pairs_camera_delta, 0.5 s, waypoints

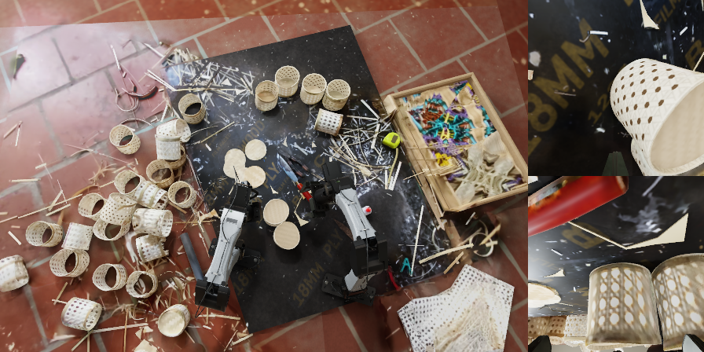R 156 105 1335, -55 31 77, 18 95 -26, 89. L -34 138 1318, 32 9 94, 94 -16 -30, 0. Camera 1423, 0 -26 -96

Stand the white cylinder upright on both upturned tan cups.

R: position x=+0 y=+1 z=+1 rotation rx=+20.4 ry=-11.5 rz=-29.3 grip=+1 | L: position x=-39 y=-50 z=-30 rotation rx=+0.6 ry=+0.3 rz=+0.4
